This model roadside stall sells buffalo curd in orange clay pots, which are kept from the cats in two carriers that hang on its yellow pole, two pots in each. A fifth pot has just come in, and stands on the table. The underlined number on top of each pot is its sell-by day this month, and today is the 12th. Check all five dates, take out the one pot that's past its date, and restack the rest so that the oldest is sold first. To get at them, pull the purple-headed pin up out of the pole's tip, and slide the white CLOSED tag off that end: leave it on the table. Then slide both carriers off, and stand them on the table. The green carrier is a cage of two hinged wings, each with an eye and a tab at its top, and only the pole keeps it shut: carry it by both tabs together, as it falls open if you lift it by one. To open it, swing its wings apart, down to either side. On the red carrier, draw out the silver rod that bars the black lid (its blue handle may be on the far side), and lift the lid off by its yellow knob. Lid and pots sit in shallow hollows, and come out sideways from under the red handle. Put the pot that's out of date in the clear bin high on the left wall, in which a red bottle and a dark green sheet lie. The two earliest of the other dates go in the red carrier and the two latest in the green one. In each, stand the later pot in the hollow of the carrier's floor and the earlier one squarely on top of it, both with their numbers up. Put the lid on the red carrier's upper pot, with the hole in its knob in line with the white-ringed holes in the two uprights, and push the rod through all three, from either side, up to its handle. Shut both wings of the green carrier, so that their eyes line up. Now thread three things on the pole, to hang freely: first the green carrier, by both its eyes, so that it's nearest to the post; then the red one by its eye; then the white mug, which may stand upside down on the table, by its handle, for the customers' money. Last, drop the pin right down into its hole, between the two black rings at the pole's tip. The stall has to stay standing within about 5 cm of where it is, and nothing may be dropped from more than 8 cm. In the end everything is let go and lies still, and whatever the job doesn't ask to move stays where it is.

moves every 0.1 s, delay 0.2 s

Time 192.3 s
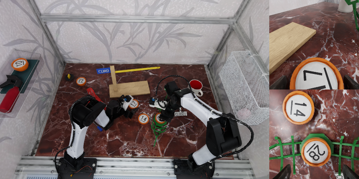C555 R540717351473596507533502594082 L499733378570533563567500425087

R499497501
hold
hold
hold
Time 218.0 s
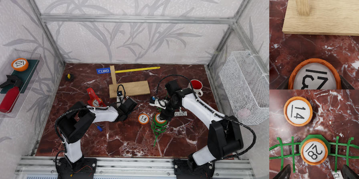C555 R539715352472595510533500595082 L479733372489573568599499517068

L497500506504498502490
L496498505504498502490
L496498503503498503490
L496498501502498503490
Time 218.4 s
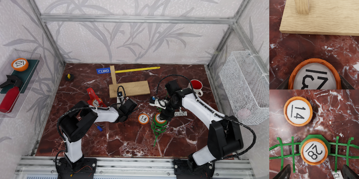C555 R539715352472595510533500595082 L479734373490571569599498517068

L495498501502498503490
L495498501501498503490
L495498501501499503490
L495498501501499503490
L496498500
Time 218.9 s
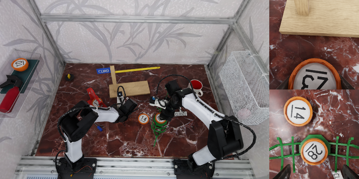C555 R539715352472595510533500595082 L479734373489570570598498518068

L497498500
L498498500
L499498501
L500498501
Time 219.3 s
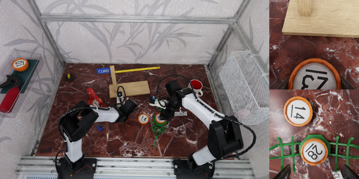C555 R539715352472595510533500595082 L478734373487570570598500519068

L501498501
L501498501
L501498501
L501498501
L501498501
L501498501
L501498501
L501498501501500499521
L501498501501500499521
L501498501500500499514
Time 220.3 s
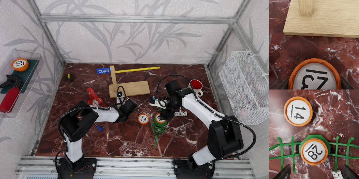C555 R539715352472595510533500595082 L478734373486570570598500519073

hold
hold
L502499500
L502499500
L502499500
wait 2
L502489497
L502479493
L499467486500502500500
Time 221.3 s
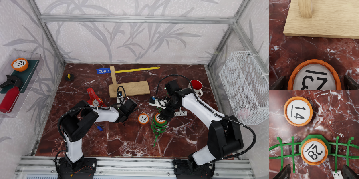C555 R539715352472595510533500595082 L478733374486570570598500519087

L497462480500503500500
L494468479499503501500
R493500502499500500505 L484481471498506502500
R486501503500500500505 L476494465496510504500
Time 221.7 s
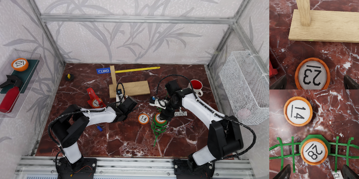C555 R539715352472595510533500595082 L479719370491567573599496516087

R481501506500501500500 L470500458495513505500
R484500507 L479502468496512505500
R478499512501504501500 L479500473497513504500
R471499515502505500500 L475502473497514504500
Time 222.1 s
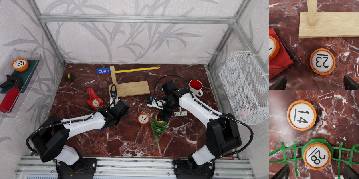C555 R535716352472596507531502595087 L471714360498568574600496507087

R463500517502505500500 L469501468497516504500
R472500514502505500500 L475501477497512503500
R472500515502506500500 L474503483497512504500
R469501517502507500500 L469509486495513505500
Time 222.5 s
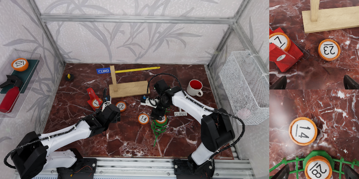C555 R525717354471596507532503595087 L463710353507566575600496494087

R459501519503506500500 L460511483495514506500
R467501516503505500500 L471509485495513504500
R468501516502506500500 L480509486495515504500
R467501517502507499500 L483512488494515504500
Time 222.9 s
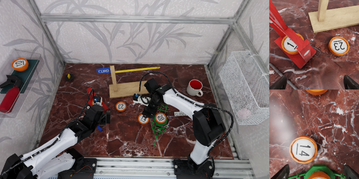C555 R514718358471596508534502594087 L450707351511565575599497488087

R460501519502507499500 L479514487494514504500
R469503513501506499500 L486514488495513503500
R471503512501506499500 L498511490496511502500
R472503512501506498500 L506512493496510501500
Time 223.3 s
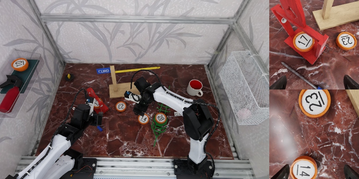C555 R502719362471595510537502593087 L442707349514567573598500481087

R468502514501506499500 L506513494496507500500
R471504511501505498500 L504512496496504500500
R484504507500505498500 L502511497497502500500
R489504507500505498500 L501510498497501500500
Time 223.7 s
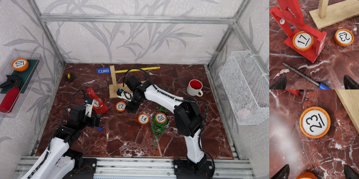C555 R491719366471595511540501591087 L443707348519567572597501474087

R491503507500504498500 L501509498
R488502508501504498500 L501505500
R488503506501503498500
R490503504501503498500
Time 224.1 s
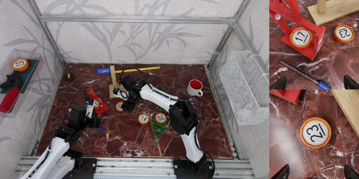C555 R487720368471595512543502590087 L443709347519569570596501473087

R492503505501502498500 L500498501
R493503506501502498500 L500498501
R493503506501502498500 L500498501
R494503505501502498500 L500498501
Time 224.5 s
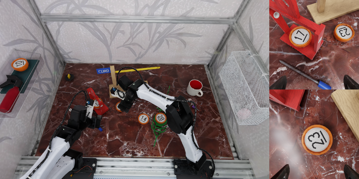C555 R484720368472595512544502590087 L443710347519569569596501473087

R497503503
R499503503
R500503503
R500502504
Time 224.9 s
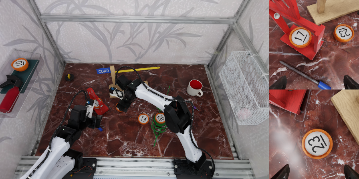C555 R483720369472595512544502590087 L443709347519569570596501473087

R500502504
R500502503
R500502502
hold
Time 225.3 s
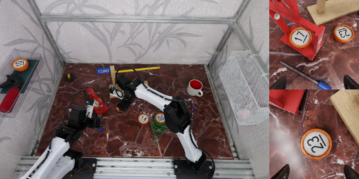C555 R483721369473596513545501589087 L443709347519569570596501473087

hold
hold
hold
R495507501
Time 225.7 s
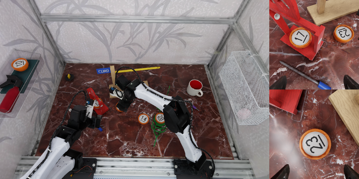C555 R483721370474596513545500589087 L443709347519569570596501473087

R490515502
R486522504
R484523506
R486517507
R489511508
R492508507502501503500
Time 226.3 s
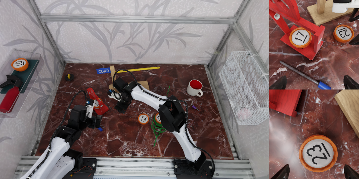C555 R479729370476596511545501589087 L443709347519569570596501473087

R494507506502501502500
R495505504
R497508502
R498509502
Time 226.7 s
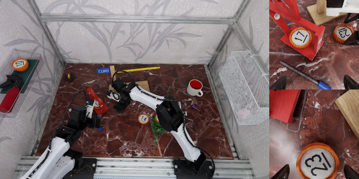C555 R477731371474596513546500589087 L443709347519569570596501473087

R498510502
R498512502
R500512501
R501510499
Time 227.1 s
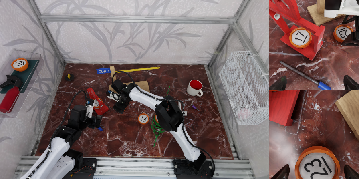C555 R476732372474595514546500589087 L443709347519569570596500473087

R502508499
R502507498
R502507498
R502507498
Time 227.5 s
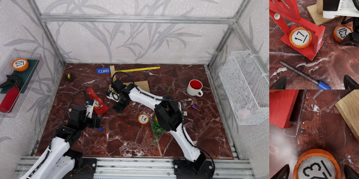C555 R476733373473595514546500589087 L443709347519569570596500473087

R502506498
R501504499
R501502500
hold
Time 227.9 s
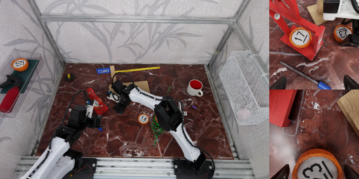C555 R477735372474596513546500589087 L443709347519569570596500473087

hold
R501500500500500500470
R501500500500500500470
R500500500500500500484
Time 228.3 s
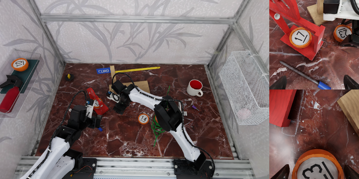C555 R477735372474596513546500589074 L443709347519569570596500473087

R500500499499500500490
R500500499499500500490
R500500500500500500490
R501489499
R502478498
R516466491499504500490
R530455485500507501490
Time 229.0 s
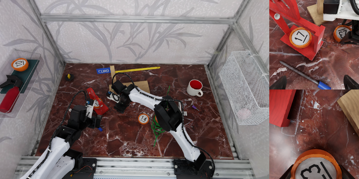C555 R477735372474596513546500589068 L443709347519569570596500473087

R541452482501508501490
R542450485503508503490
R538453493505507505490
R528463500506506505490
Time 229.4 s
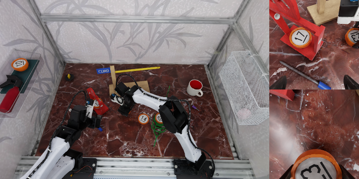C555 R487730363479597509550502587068 L443709347519569570596500473087

R529470502506502505490
R531472501506499505490
R538472498505497505490
R528469501506496506490
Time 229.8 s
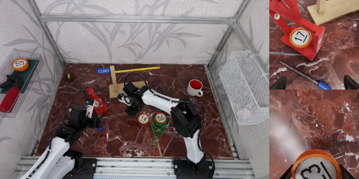C555 R499726359480597510553502584068 L443709347519569570596500473087

R526469501506494507490
R527471498506492507490
R534474493505491506490
R528475496505492505490
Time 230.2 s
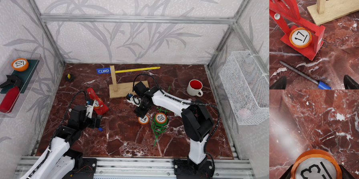C555 R511723357479597511552502586068 L443709347519569570596500473087

R527474497505491505490
R529476495504490505490
R537478490503490504490
R531479491503492504490
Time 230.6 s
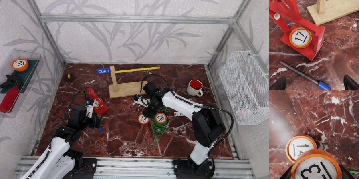C555 R521720356477597511547501588068 L443709347519569570596500473087

R530478490503491504490
R529480489503490504490
R531481488502490504490
R530482489502491503490
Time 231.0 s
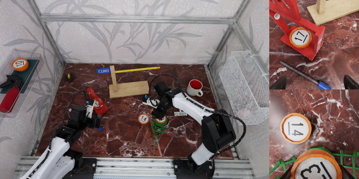C555 R533718353476597510543501590068 L443709347519569570596500473087

R517483491502492504490
R512485491502492504490
R511486491502493504490
R512486492502495504490
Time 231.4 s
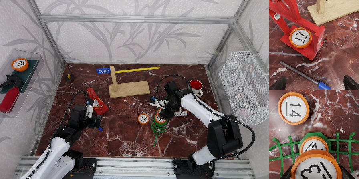C555 R541716351476597509538501592068 L443709347519569570596500473087

R511485493502495503490
R508486493502495503490
R507486493502496504490
R507486493502496504490
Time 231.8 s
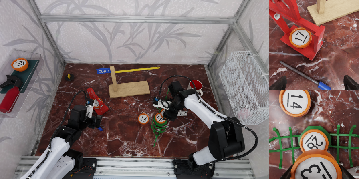C555 R545716350476597508536501593068 L443709347519569570596500473087

R507486493502496504490
R505487494502497504490
R502488494502497504490
R500488495502498504490
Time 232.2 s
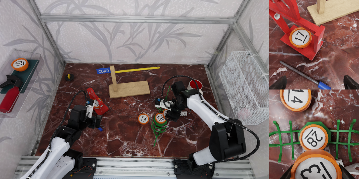C555 R548715349475597508534501594068 L443709347519569570596500473087

R499488495502498504490
R499488496502498504490
R499488496502498504490
R498489497502499503490
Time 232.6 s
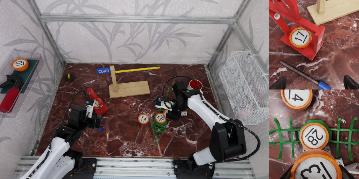C555 R548715349475596507533501594068 L443709347519569570596500473087

R498493498
R499498499
hold
hold
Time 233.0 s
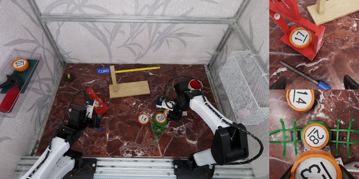C555 R548712348472596509532501595068 L443709347519569570596500473087

hold
R491505504
R483511508
R477517511
R475522513
R480521513
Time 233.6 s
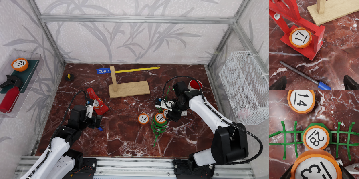C555 R545714349471595508531501595068 L443709347519569570596500473087

R488521511501503500490
R494520508501503499490
R497521506501503499490
R497519505
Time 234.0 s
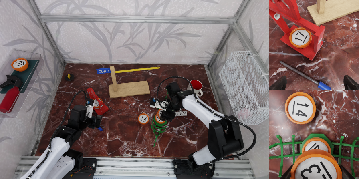C555 R540719351470595509531501595068 L443709347519569570596500473087

R497515505
R497514504
R498515504
R499517502
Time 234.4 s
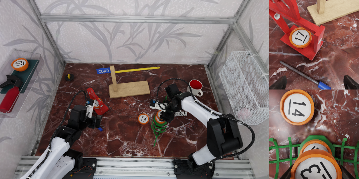C555 R540721351470595510532501595068 L443709347519569570596500473087

R499518502
R499514502
R499511503
R499508503
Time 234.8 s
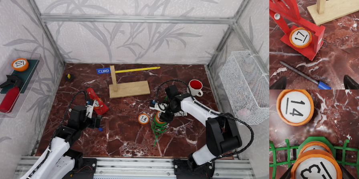C555 R540724351470595509532501595068 L443709347519569570596500473087

R499508502
R499508501
R499508501
R500508501
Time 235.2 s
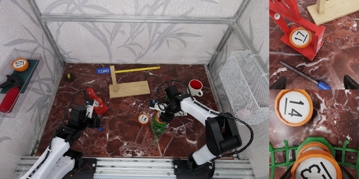C555 R539725352470595510532500595068 L443709347519569570596500473087

R501505501
R502502501
hold
hold
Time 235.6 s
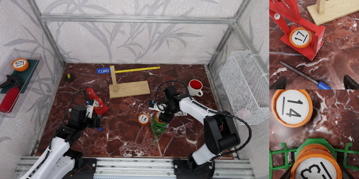C555 R539726352471595509533501594068 L443709347519569570596500473087

R501501500500500499516 L507502500501504499500
R501501500500500499516 L514504499502507498500
R501501500500500499512 L525507497503513496500
L536510496505518495500
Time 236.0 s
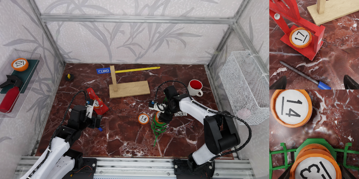C555 R539726352472595510533500594082 L444709347520568570596500472087

L544510496507522493500
L548508497508524493500
L536503501507518494500
R500490498 L537501502508518494500
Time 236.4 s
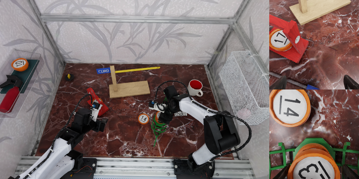C555 R540726352472596510533499594082 L455715344537566566589496454087

R500481498 L541501501510520492500
R499480499 L535501500509517494500
R498467503 L536501501509519493500
R498457503 L539497505511521492500
